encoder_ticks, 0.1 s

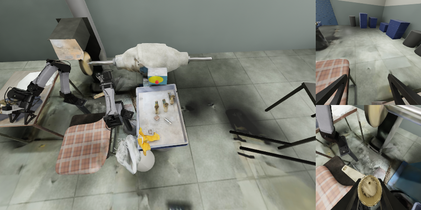R joints 30 30 46 -63 -26 -23, 106 -101 216, 31 68 -66, 90 -44 -4, 38. L joints 164 57 40 -2 -21 -13, -354 283 250, -94 -11 -32, -14 99 8, 92. Camera -431 -720 1027, 51 14 -85, 27 -96 0
2384,2390,2574,1331,1756,1785,38,3916,2699,2501,2028,1809,1906,92

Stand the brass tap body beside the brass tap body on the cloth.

2563,2364,2579,1391,1800,1856,0,3932,2659,2492,1900,1601,1832,92
